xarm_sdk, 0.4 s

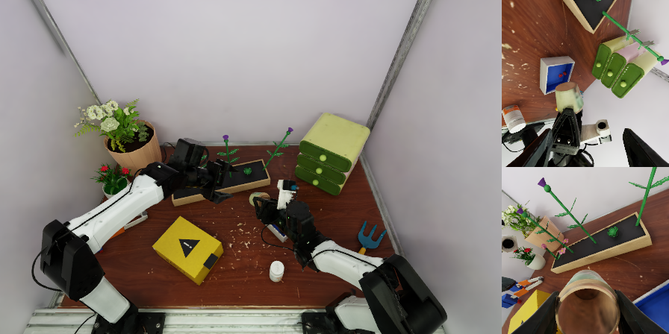R 333 -94 163, 79 54 -29, 29 -75 -59, 55. L 350 1 238, 29 -72 -63, 69 -29 66, 73. Camera -113 -69 877, 64 2 -77, 0 -100 -2
right.set_servo_cartesian([333.1, -94.2, 162.6, -116.3, -48.4, -35.3])
right.set_gripper_position(524)
left.set_servo_cartesian([350.4, 1.1, 237.5, 133.6, 24.5, 43.7])
left.set_gripper_position(697)

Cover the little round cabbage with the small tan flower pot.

right.set_servo_cartesian([345.0, -72.7, 204.2, -96.7, -47.3, -47.4])
right.set_gripper_position(466)
left.set_servo_cartesian([350.5, 1.1, 237.5, 133.6, 24.6, 43.8])
left.set_gripper_position(704)
